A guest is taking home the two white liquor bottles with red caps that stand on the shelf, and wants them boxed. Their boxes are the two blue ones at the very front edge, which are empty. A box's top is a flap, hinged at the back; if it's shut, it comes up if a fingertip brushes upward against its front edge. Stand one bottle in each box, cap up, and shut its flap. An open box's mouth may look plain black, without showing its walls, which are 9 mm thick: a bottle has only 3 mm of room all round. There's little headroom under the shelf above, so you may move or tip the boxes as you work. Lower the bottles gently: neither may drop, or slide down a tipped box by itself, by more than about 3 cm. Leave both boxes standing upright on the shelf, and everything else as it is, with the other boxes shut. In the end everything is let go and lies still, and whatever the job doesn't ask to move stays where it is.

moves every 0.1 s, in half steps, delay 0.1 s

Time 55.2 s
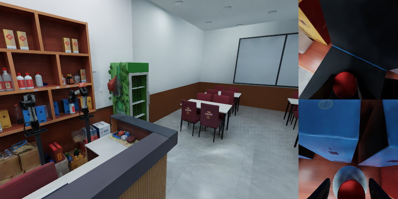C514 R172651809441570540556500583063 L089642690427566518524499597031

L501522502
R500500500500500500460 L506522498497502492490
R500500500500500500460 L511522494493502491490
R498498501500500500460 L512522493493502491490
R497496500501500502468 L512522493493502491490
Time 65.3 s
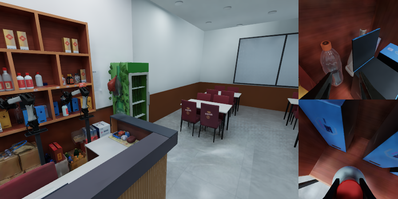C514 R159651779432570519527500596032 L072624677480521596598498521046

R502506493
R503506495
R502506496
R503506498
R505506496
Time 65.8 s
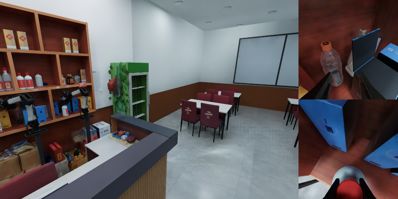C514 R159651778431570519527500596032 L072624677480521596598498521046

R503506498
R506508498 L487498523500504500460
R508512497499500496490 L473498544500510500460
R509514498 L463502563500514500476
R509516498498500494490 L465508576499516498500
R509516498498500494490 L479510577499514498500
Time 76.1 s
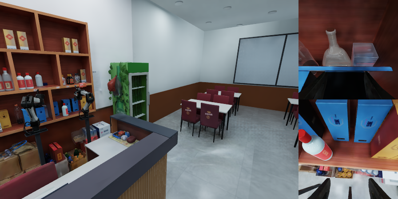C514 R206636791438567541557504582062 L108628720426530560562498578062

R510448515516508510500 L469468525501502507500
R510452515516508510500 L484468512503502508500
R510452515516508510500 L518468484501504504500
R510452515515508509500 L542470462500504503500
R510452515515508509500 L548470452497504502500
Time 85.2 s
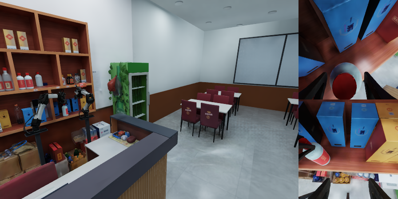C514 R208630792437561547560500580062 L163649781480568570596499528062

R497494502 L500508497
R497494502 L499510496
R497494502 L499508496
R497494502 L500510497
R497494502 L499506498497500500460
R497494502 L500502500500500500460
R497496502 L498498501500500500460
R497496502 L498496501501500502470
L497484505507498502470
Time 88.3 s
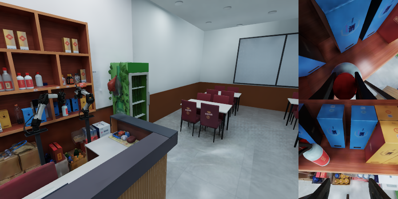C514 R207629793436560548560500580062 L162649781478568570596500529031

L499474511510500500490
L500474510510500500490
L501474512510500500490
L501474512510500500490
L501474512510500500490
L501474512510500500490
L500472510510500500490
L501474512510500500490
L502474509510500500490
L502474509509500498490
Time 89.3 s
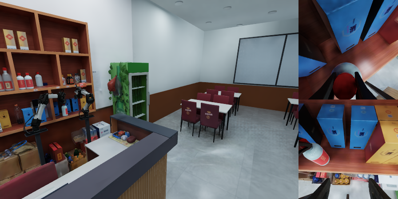C514 R207629793436560548560500580062 L161649781477568570595501530031

L503474510509500498490
L503474510509500498490
L505462506512500499490
L507450502514500499490
L509438498516500500490
L511428494518500501490
L522420483518500501490
L529414469518502501490
L544408453520502502490
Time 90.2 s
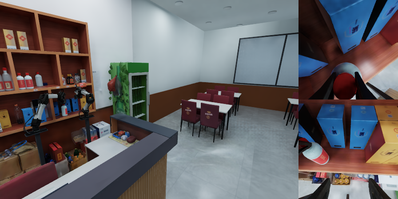C514 R207629793436560548560500580062 L161648781475567570595503531031

L557402437517504502490
L564398429518504501490
L564394429518504501490
L551390416521500501490
L535388406522494503490
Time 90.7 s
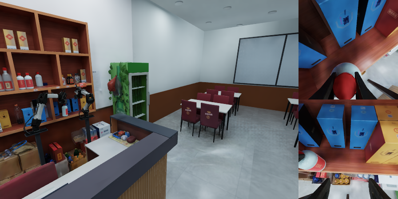C514 R207629793436560548560500580062 L170646772475566571596507527031

L518400422522492503490
L509402421522490503490
L507408418522488505490
L505418425519488505490
L511418417519490505490
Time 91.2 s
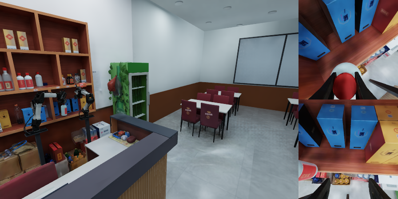C514 R207629793436560548560500580062 L175639757470562573595512528031

L512416409519488505490
L506426417518488504490
L499420412519488505490
L490420406521486507490
L483428414518486506490
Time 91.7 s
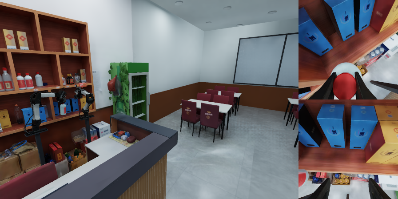C514 R207629793436560548560500580062 L180632747469557576595513530031

L474414406521484507490
L466402399525482506490
L461394386528480506490
L456388377528480506490
L453388379528480506490
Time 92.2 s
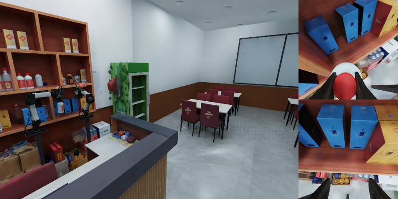C514 R207629793436560548560500580062 L179620733465549580594512533031

L450396384527478505490
L444402394525480503490
L442402403524482499490
L440394407525484496490
L441382409528484493490
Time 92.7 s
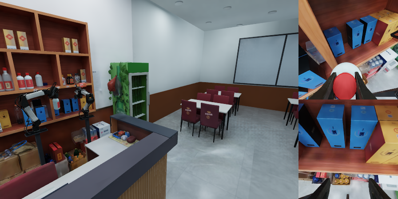C514 R207629793436560548560500580062 L174604717462538584592507538031

L448380414531486491490
L448384418530488489490
L451404429525490490490
L455420439520490490490
L465440449515494490490
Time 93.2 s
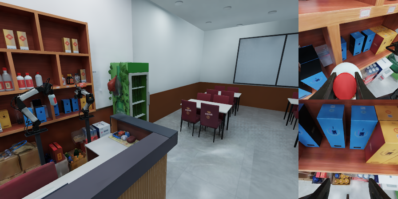C514 R207629793436560548560500580062 L168586705462528588591497540031

L474452457512498493490
L484468467509500493490
L492478473506502495490
L497484480503504495490
L502488483503504495490
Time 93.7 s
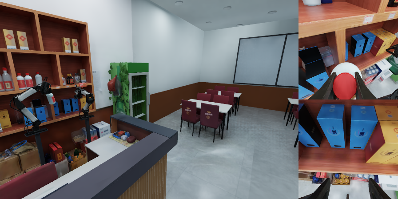C514 R207629793436560548560500580062 L166584702462528588592497540031

L500488484505504493490
L500486484505504493490
L499484486505504493490
L498484484507502492490
L498482484507502492490
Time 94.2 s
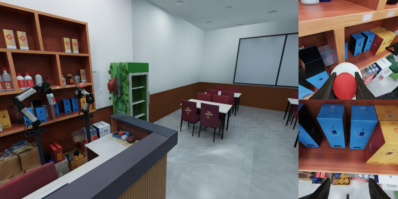C514 R207629793436560548560500580062 L167585702463529588592497539031

L496482485508502494490
L496482485508502494490
L496482485508502494490
L496482485508502494490
L495482484508500494490
L495482484508500494490
L495482484508500494490
L495482484508500494490
L495482484508500494490
L493482485508500494490
L493484488506498495490
L495490494505498496490
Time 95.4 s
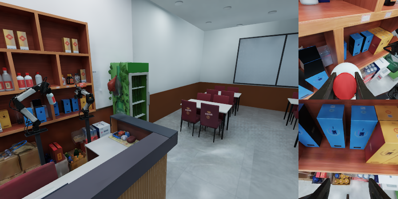C514 R207629793436560548560500580062 L167584701465528589593496537031

L498492497
L497494500
L496494498
L496494498
L497494500
L497494500
L496494498
L497494500
L497494500
L497494500
L477490490506492495490
L458486479509486493490
L441484470513480490490
L430486469515476490490
L424492478512470493490
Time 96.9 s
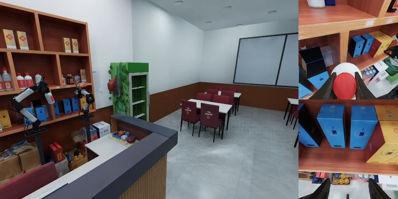C514 R207629793436560548560500580062 L162581697463525589591491540031

L425502493509466495490
L429508513505462496490
L433512528503460498490
L436512538503462498490
L440514550502464499490
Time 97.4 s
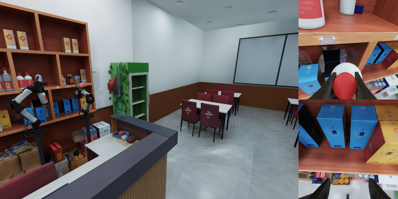C514 R207629793436560548560500580062 L144579693441523577577487563031

L446518558499468498490
L451520561499472498490
L457522562497476500490
L462516555499480498490
L472508545502486499490
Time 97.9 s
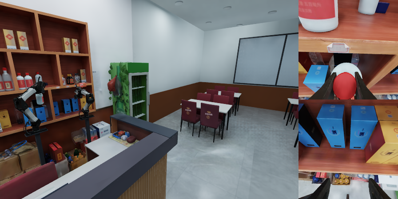C514 R207629793436560548560500580062 L134583699427526563564492577031

L474506535503488498490
L475500527506488498490
L473498524506488498490
L475498523506490498490
L478498520506490498490
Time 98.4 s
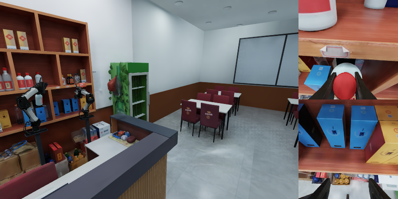C514 R207629793436560548560500580062 L130587703423529557558497581031

L478496517506492498490
L482496516507492499490
L484498515506494498490
L487500513504494499490
L487500513504494499490
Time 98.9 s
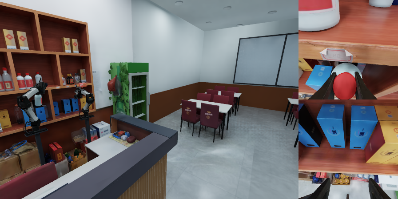C514 R207629793436560548560500580062 L128588704421529554555498583031

L488500514504496499490
L491500515504496499490
L491500515
L491500515
L491500515
L492500516
L491500515
L491500515
L491500515
L492500516
L492500516
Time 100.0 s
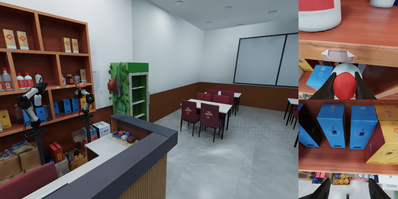C514 R207629793436560548560500580062 L127588704420529553555498584031

L494500515
L496500511
L495498509
L495498509
L495500509
L495500509
L495500509
L496500508
L496500508
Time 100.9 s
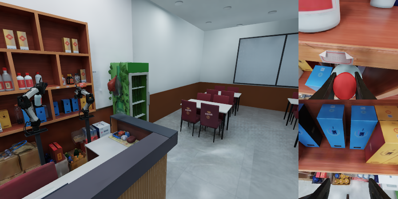C514 R207629793436560548560500580062 L127588704420529553554497584031

L496500508
L496502508
L496502508
L499512511497498500490
L498524514493500501490
L498532517490500500490
L498536517487500500490
L498538517487500500490
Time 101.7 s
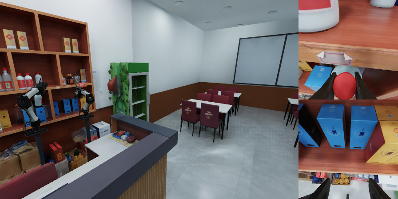C514 R207629793436560548560500580062 L126589705420529552554498584031

L498540517487500500490
L498542514486500501490
L499538511487500500490
L497524510492500499490
L499512508494500499490
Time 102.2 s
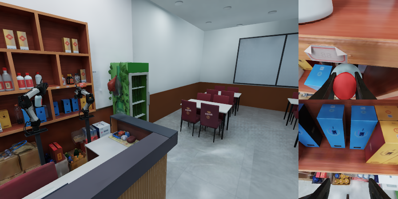C514 R207629793436560548560500580062 L126592707420531551554501584031

L498510507
L498510504
L498508504
L497508502
L497508502
L497508502
L497508502
L498508504
L500506503
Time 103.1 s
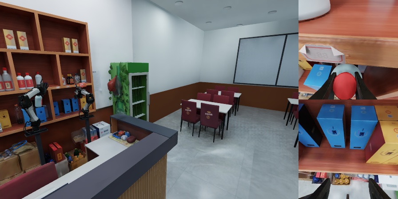C514 R207629793436560548560500580062 L126593707420532551554501584031

L500506503
L501504502
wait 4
L501514502494500499490
L503526500490502500490
L508530494489504499490
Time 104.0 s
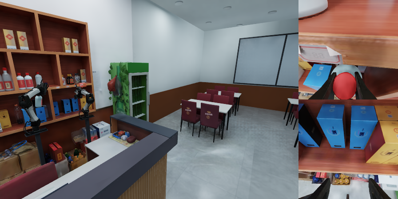C514 R207629793436560548560500580062 L126593708420532551554502584031

L513534487489506499490
L518534478489508499490
L522530467492510499490
L528520458497512500490
L528516452497514500490
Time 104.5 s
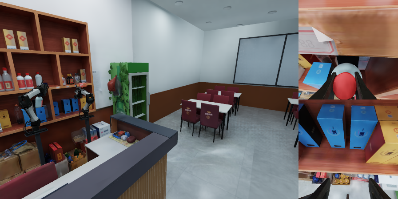C514 R207629793436560548560500580062 L127597707421534551556504583031

L530520454497514500490
L528522458494514499490
L527528461493514501490
L526532465491514502490
L524536466490514500490
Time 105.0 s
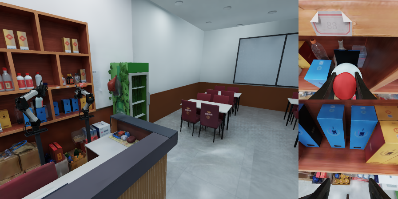C514 R207629793436560548560500580062 L131597701425532558561500579031

L521536471488512501490
L517536479488510501490
L516540485486508501490
L516544488484508502490
L515548493481508502490
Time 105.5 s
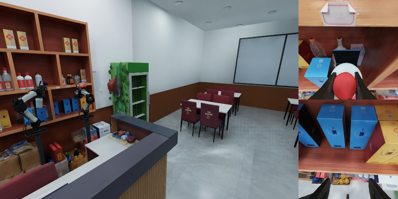C514 R207629793436560548560500580062 L134598697427531561564499577031

L513550494480508503490
L509542493481506502490
L509536493484506502490
L511534491486506501490
L508534491484506502490
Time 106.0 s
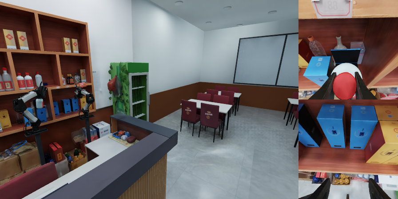C514 R207629793436560548560500580062 L134600698428532561565501576031

L508534491486506501490
L508532491486506501490
L508532491486506501490
L508532491486506501490
L508532491486506501490
L508532491486506501490
L508528491486506501490
L507520492488504501490
L503512495493502501490
L501506494
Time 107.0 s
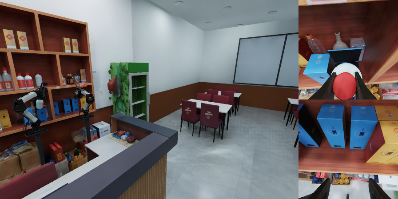C514 R207629793436560548560500580062 L136604697429535561567505574031

L498504494
L498502494
L498502494
L498502494
L498502494
L498502494
L498502494
L499502496
L498502497
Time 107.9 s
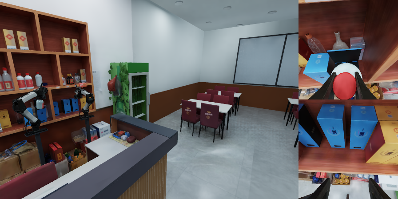C514 R207629793436560548560500580062 L136604697430536561567505574031

L498502497
L495500497
L495500497
L492510499502492496490
L486522501505486491490
L479532506506480485490
L476536511508478484490
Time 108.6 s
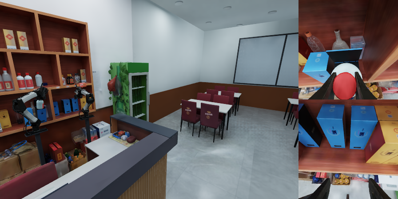C514 R207629793436560548560500580062 L136606697430537560566504575031

L471538518508474484490
L470544524505474483490
L467548529503472485490
L465550530503470485490
L464550531503470485490
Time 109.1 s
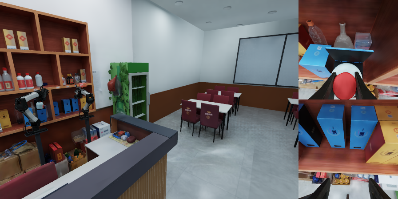C514 R207629793436560548560500580062 L131613699425543551555498583031

L462552533504472486490
L461548538502484486490
L463546544499496488490
L466546554496508488490
L470544562494516489490
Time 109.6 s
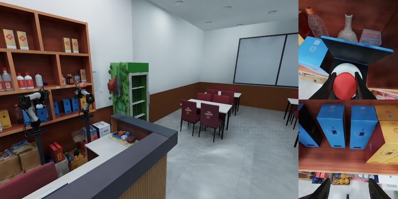C514 R207629793436560548560500580062 L125622704423550541544495589031

L470546562491520489490
L470550559490522487490
L472556555487522487490
L471556554488520484490
L471552551490518485490
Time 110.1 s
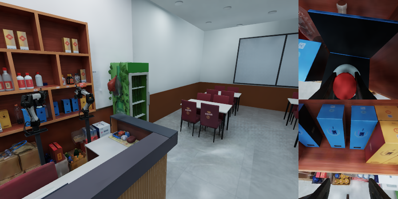C514 R207629793436560548560500580062 L118631711430558542550498587031

L473546547490516485490
L484530538496516488490
L488526533497514490490
L489520529499512488490
L489524529497512490490
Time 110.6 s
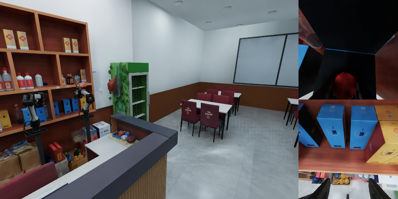C514 R207629793436560548560500580062 L113639715435564540553500585031

L490526523497510490490
L489518519499506493490
L491514515499504493490
L493518513501504494490
L492522509501502494490
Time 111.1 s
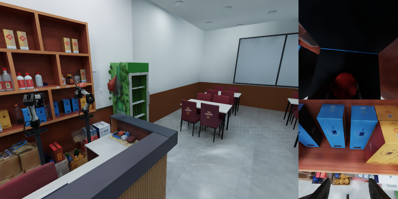C514 R207629793436560548560500580062 L112642715438567539554501584031

L493522508
L493520508
L493520508
L495520507
L495520507499502493490
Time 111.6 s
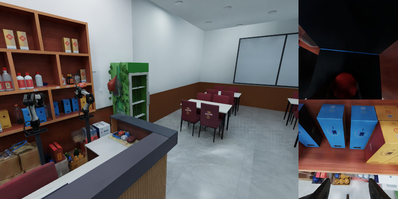C514 R207629793436560548560500580062 L111643715437567540554501584031

L495520507499502493490
L495520507499502493490
L495520507498502494490
L495520507498502494490
L497520505
L497520505
L497520505
L497518505
L497518505
L498518507
L499518506
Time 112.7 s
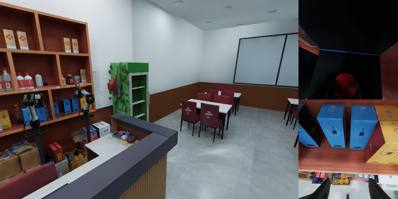C514 R207629793436560548560500580062 L111643716438568540554500584031

L499518506
L503520500496502495490
L505520496492502493490
L508522491491502492490
L510522490489502493490
L509524488489502493490
L510524487489502493490
L510524487489502493490
L510524487489502493490
L510524487489502493490
L510524487489502493490
L510524487489502493490
L510524487489502493490
L509522488489502493490
L509522488489502493490
L509522488489502493490
L509522488489502493490
L509522488489502493490
L509520488489502493490
L509520488491502495490
L507518489492502493490
L507518489492502493490
L507518489493500495490
L505518491493500495490
L505518491493500495490
L505518491493500495490
L505518491493500495490
L505518491493500495490
L505518491493500495490
L505518491493500495490
L505518491493500495490
L505516491493500495490
L505518491493500495490
L505516491493500495490
L505516491493500495490
L505516491493500495490
L505516491493500495516
L505516491493500495516
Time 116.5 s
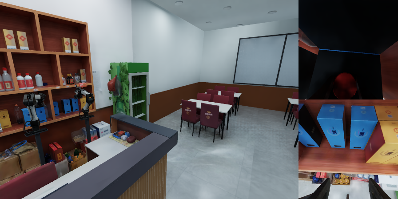C514 R207629793436560548560500580062 L111643715438568540555501584031

L505516491493500495515
L505520491493500495500
L507520492493500495500
L505518493493500495500
L505518493493500495500
L505518493493500495500
L510512490495502497500
L514504486496504498500
L525488477497506500500
L536472469500510503500
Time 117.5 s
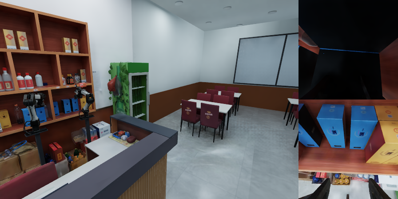C514 R207629793436560548560500580062 L112642715439568540555501584045

L537458466503514508500
L538446470506516511500
L517448476511524514500
L498450481518530516500
L478456485523540520500
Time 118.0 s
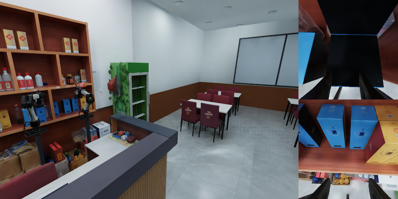C514 R207629793436560548560500580062 L118638705442569543561501579046

L461448493530546522500
L457442503533552525500
L461438513535558528500
L456432522539560533500
L438430518539554540500
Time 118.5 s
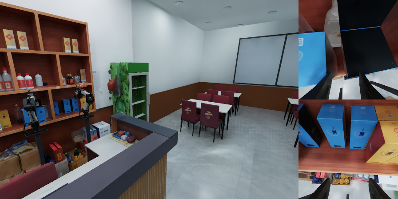C514 R207629793436560548560500580062 L114638697460564566580489559046

L416428523540546547500
L407432527540540550500
L418438529532530551500
L419442526530524551500
L421450516526516549500
